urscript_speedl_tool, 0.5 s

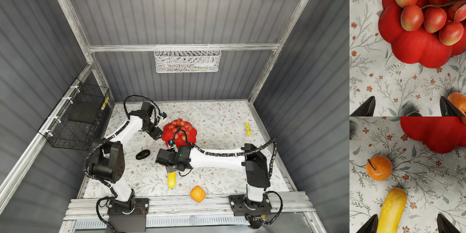R -4 748 311, -10 91 41, 95 -3 30, 72. L -119 732 494, 26 93 28, 69 2 -72, 77. Camera 860, -1 76 65, 100 1 0

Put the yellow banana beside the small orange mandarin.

speedl(in_tool([-0.037, -0.042, -0.011, -0.02, -0.23, 0.31]), a=5) # right
rq_move(63) # right
speedl(in_tool([0.000, 0.000, 0.000, 0.00, 0.00, 0.00]), a=5) # left
rq_move(50) # left
